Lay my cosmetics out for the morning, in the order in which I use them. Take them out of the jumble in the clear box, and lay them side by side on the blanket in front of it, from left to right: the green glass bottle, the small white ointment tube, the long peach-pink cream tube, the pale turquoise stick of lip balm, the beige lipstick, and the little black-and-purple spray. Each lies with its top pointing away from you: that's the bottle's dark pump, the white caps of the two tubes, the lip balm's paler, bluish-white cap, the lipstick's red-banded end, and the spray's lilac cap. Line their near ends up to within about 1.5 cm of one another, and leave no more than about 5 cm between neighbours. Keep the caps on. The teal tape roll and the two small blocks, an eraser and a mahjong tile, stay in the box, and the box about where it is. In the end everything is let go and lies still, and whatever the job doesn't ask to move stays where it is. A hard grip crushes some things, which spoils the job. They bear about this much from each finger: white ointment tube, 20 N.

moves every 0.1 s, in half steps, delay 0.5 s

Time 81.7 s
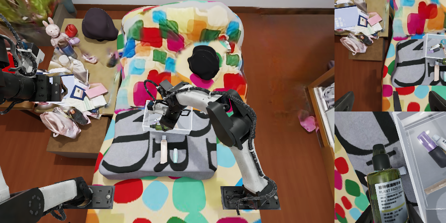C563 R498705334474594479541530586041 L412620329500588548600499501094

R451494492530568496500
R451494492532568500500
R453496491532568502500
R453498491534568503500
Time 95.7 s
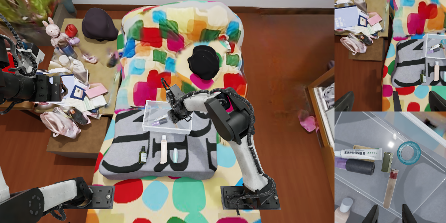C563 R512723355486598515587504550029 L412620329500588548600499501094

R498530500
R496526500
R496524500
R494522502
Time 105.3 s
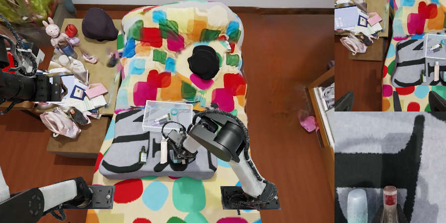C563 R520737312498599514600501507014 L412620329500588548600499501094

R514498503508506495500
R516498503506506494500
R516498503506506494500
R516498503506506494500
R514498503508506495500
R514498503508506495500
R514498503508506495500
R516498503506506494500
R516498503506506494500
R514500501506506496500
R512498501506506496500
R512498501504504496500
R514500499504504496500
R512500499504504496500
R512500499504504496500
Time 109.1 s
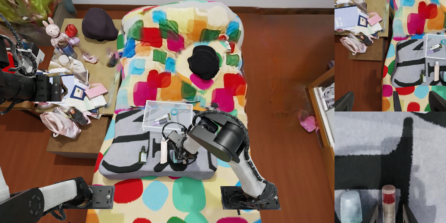C563 R522736312501599517600498504031 L412620329500588548600499501094

R471450520482440507500
R465454521483438511500
R460460523485436515500
R458466523485436517500
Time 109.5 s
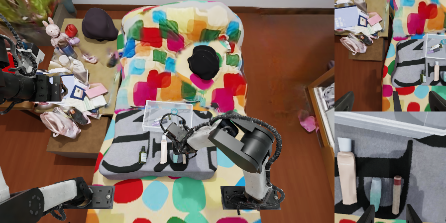C563 R518719316496598519599501512039 L412620329500588548600499501094

R459476521485436517500
R461488519485436517500
R461492517487436517500
R459492519489436519500
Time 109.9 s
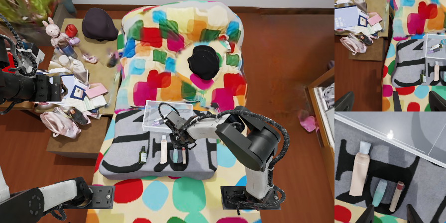C563 R514713322491599514594504535040 L412620329500588548600499501094

R457490521492436523500
R458490523492436525500
R457492521494436527500
R457492521494436527500
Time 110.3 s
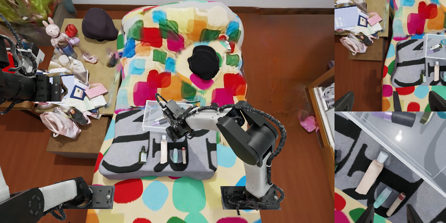C563 R509710328482598507581510558040 L412620329500588548600499501094

R455492519496438528500
R455492521496438530500
R457494521498440532500
R457494521498440532500
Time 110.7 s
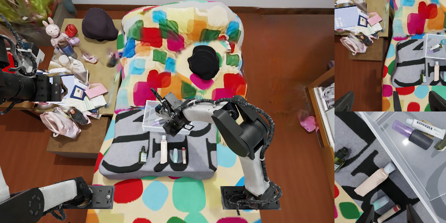C563 R503710333474597501562516577040 L412620329500588548600499501094

R457494519501440534500
R457494519501440536500
R457494517503442536500
R459496519503442538500
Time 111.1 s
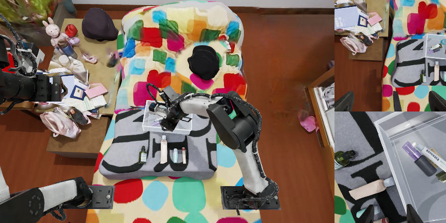C563 R497711339466594494538519591040 L412620329500588548600499501094

R459496517503444538500
R463496515503448538500
R474492504498460532500
R478492500498464528500
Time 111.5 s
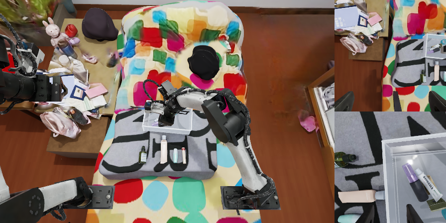C563 R491713345458590488512518598040 L412620329500588548600499501094

R480490499498468526500
R478490502498470526500
R488490495494478523500
R492490495494482521500
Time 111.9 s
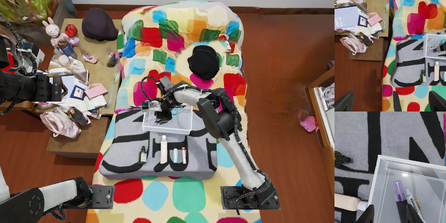C563 R486716351451585483487512598040 L412620329500588548600499501094

R492490495494482521500
R488490501494482523500
R488494499494484521500
R492496497491486519500
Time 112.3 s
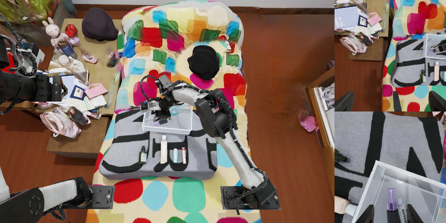C563 R483717353447582480473507596040 L412620329500588548600499501094

R495492490491488517500
R495488490491490515500
R497484490491494515500
R497484490489494513500
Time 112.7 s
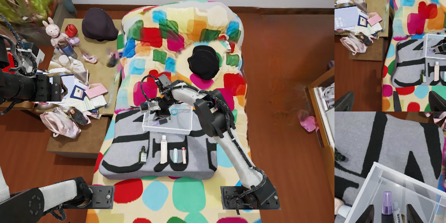C563 R481718354445581478467504594040 L412620329500588548600499501094

R497484492489494513500
R497484492489494513500
R497484490489496513500
R499486490489496513500
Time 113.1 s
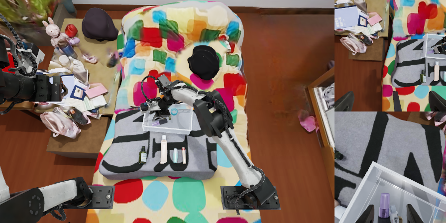C563 R481719354445580476464502593040 L412620329500588548600499501094

R499486490489496513500
R499486490489496513500
R499486490489496513500
R499486490489496513500
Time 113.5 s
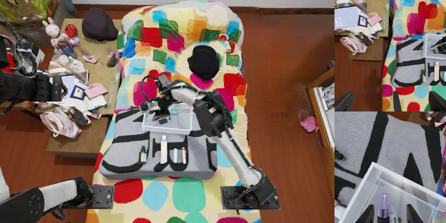C563 R481719354444580476463502593040 L412620329500588548600499501094

R499488490491496511500
R497490490493496509500
R495492492494496506500
R493494492496498506500
R494496494
R494496494
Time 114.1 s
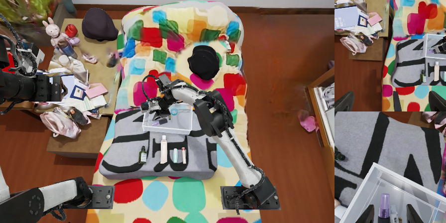C563 R481718354443578475463503593040 L412620329500588548600499501094

R496496496
R496496496
R496496496
R496496496
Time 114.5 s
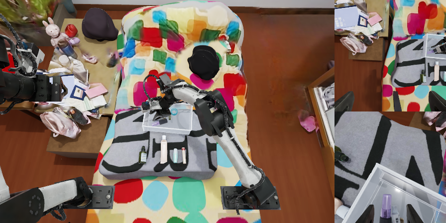C563 R481718354442577473462504592040 L412620329500588548600499501094

R496496496
R496498496
R498498498
hold
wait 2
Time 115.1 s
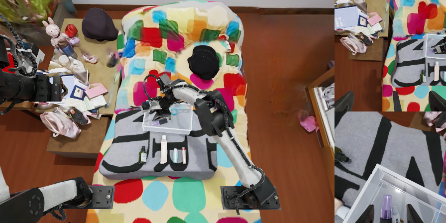C563 R481717354441576472462504592040 L412620329500588548600499501094

R498498498500500498495
R498494498502500494495
R498488498503500488493
R498482496505502482493
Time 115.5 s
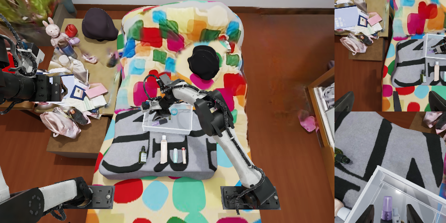C563 R481717353440575472462505592040 L412620329500588548600499501094

R500480498506502477495
R500476500510502475500
R496474500510504473500
R494474500510504473500
R494474502512506473500
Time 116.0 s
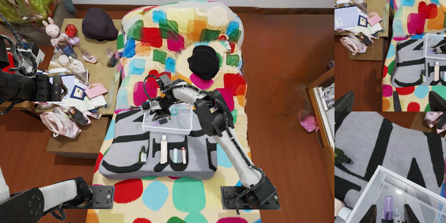C563 R481717353441576471462505592033 L412620329500588548600499501094

R496480504512506475500
R502492502510506473500
R500494506510506475500
R499506508510506477500
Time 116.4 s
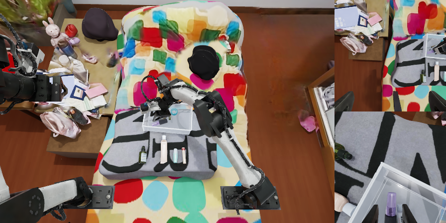C563 R482718352448581472462507592030 L412620329500588548600499501094

R502524504508506475500
R506542498506506475500
R508550493504504478500
R508548495503504480500
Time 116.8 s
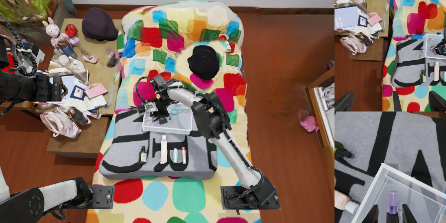C563 R481717351455586475463508593030 L412620329500588548600499501094

R504542500505504484500
R500536504505504486500
R500532502507504487500
R496530504507504489500
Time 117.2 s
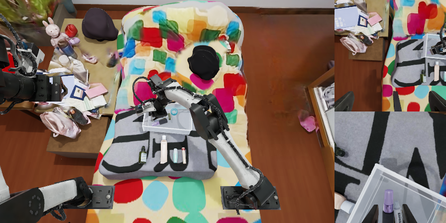C563 R480719352460589478464506593030 L412620329500588548600499501094

R496532504507504489500
R496536504507504491500
R496536504507504491500
R495530508510502493500
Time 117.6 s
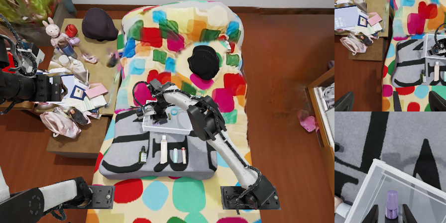C563 R481725351463590477465509593030 L412620329500588548600499501094

R495526508510502493500
R494528506508502493500
R494528506507502491500
R494526506508502493500
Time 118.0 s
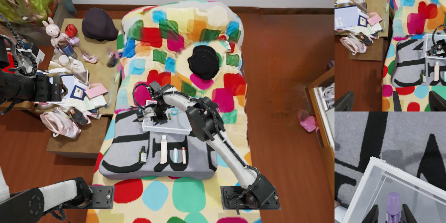C563 R482729350465591477465510593030 L412620329500588548600499501094

R493520509510502493500
R491512509510502493500
R493514509510502493500
R493514509508502493500
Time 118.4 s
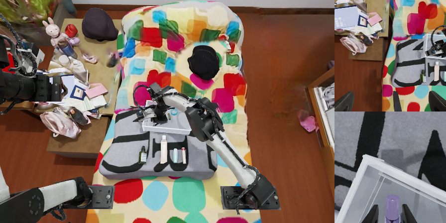C563 R482732350465591477465510593030 L412620329500588548600499501094

R493514509510502493500
R493510511510502493500
R493506509510502493500
R493506509508502495500
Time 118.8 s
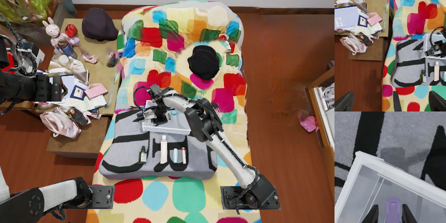C563 R482734350465591477465510593030 L412620329500588548600499501094

R495506508508504495500
R493506509508502493500
R494506506508502493500
R494506506508502493500
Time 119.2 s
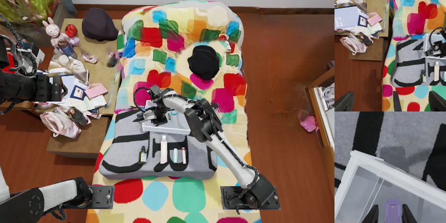C563 R482736350465591477465510593030 L412620329500588548600499501094

R496506504508502493500
R496506504508502493500
R496506504508502493500
R496506504506502494500
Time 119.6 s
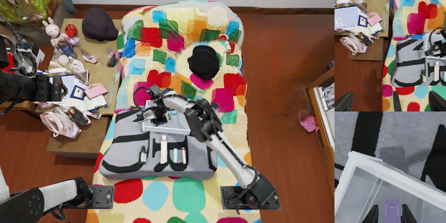C563 R482736351465591478465510593030 L412620329500588548600499501094

R498506504506502494500
R498506502506502494500
R498506504506504494500
R498506504506504494500
R498506502504502494500
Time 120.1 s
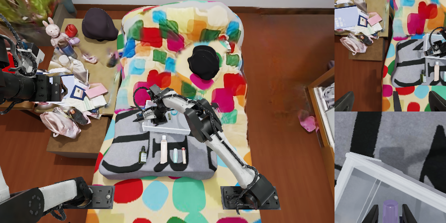C563 R481736351465591478465509593030 L412620329500588548600499501094

R498504502504502496500
R498504502504502496500
R498504502504502496500
R498504502504502496500
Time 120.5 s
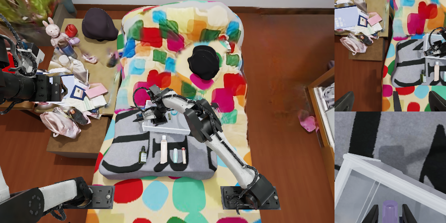C563 R481736351466591479466509593030 L412620329500588548600499501094

R498504502504502496500
R500504502504502496500
R498504502504502496500
R500504502
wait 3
R500502502502500498495
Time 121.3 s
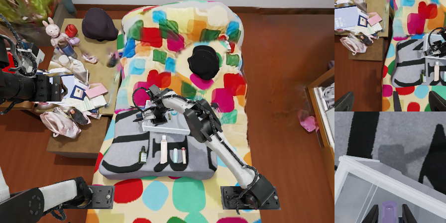C563 R481736351466592480466508594030 L412620329500588548600499501094

R500502500502500498495
R500502500500500498493
R500502500500500498493
R500500500500500500493
R500500500500500500493
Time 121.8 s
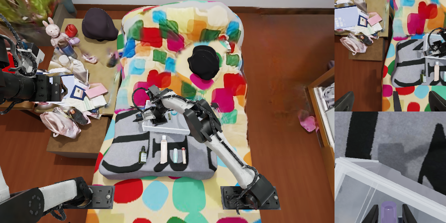C563 R481736351467592480467508594029 L412620329500588548600499501094

R500500500500500500495
R500502500500500500495
R500494500500500500506
R500488500
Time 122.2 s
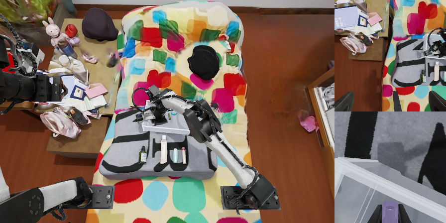C563 R481736351467592481467508594020 L412620329500588548600499501094

R500470500
R500454500
R500426500
R500396500
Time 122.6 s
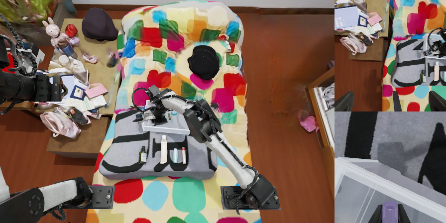C563 R481736351467592481467508594019 L412620329500588548600499501094

R496372504
R493356509
R493370511
R496392504
R498422502
R498436502
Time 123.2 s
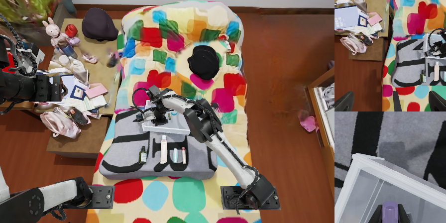C563 R482734350469593479467510594019 L412620329500588548600499501094

R494438506
R493438509
R493438511
R491438511506500504500
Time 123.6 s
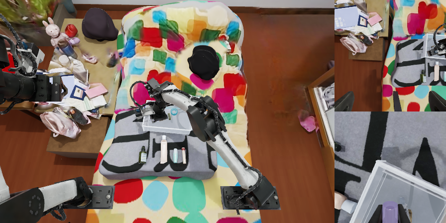C563 R482723350468593480467509594019 L412620329500588548600499501094

R491438511506500504500
R491438511504500504500
R491438511504500504500
R491438511504500504500
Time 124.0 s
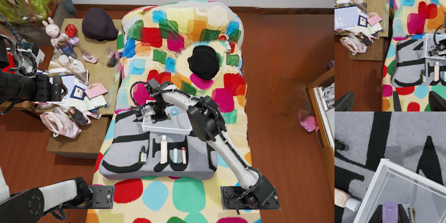C563 R482722350469593479467511594019 L412620329500588548600499501094

R491442511504500504500
R493444509504500504500
R493446509504500504500
R493446509504500504500
R493446509504500504500
R493446509504500504500
R493446509504500504500
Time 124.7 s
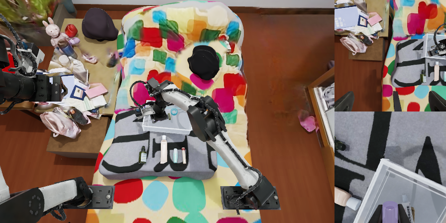C563 R482721350469593479467511594019 L412620329500588548600499501094

R493446509504500504500
R491448511506500506500
R489452513506500506500
R493468509504500504500
R496488502
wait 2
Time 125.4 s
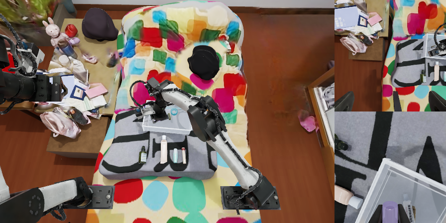C563 R482720350470593478467511594019 L412620329500588548600499501094

hold
hold
hold
hold
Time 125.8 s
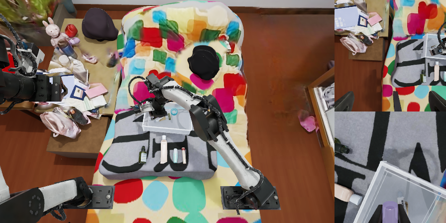C563 R481715351468593481467508594019 L412620329500588548600499501094

R502504500
R502504500
R506498498500504498500
R510492495500510496500
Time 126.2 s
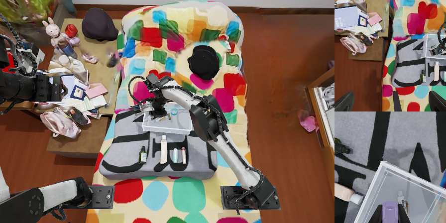C563 R481714351468593481467508594019 L412620329500588548600499501094

R523488486499522492500
R531482484501532490500
R533478488505540490500
R528478496509546491500
R532488498511552491500
R534494497511554491500
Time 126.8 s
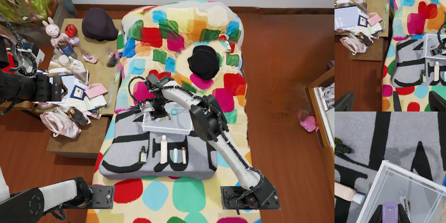C563 R482714350469593480469510595019 L412620329500588548600499501094

R536498497511556491500
R534498499514556493500
R534500497514556495500
R534500497514556495500
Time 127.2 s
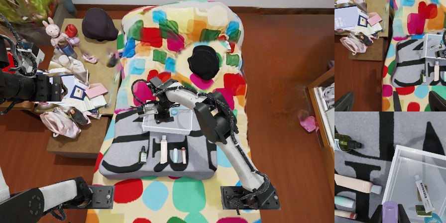C563 R489711344474595483488515598019 L412620329500588548600499501094

R534500497516558497500
R536502499516558497500
R538504497516558497500
R536504499518558499500
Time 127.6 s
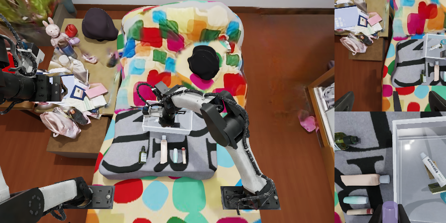C563 R497710340478597490515513598019 L412620329500588548600499501094

R538506497518558499500
R538508497518558501500
R538508499518558501500
R540510499520558503500
